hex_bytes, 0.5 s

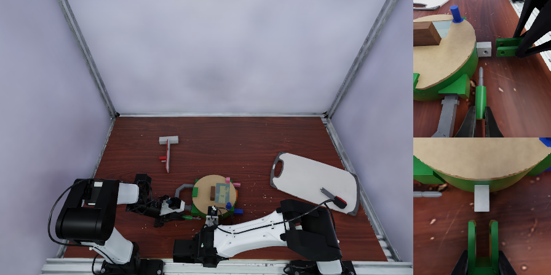R 1 828 255, 3 87 49, 100 2 -9, 27. L -105 823 333, 84 54 -4, -8 5 -100, 12. Camera 862, -1 75 66, 100 2 0

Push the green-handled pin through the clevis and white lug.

800800800800800800FFF7D88088A78018037FEFFF
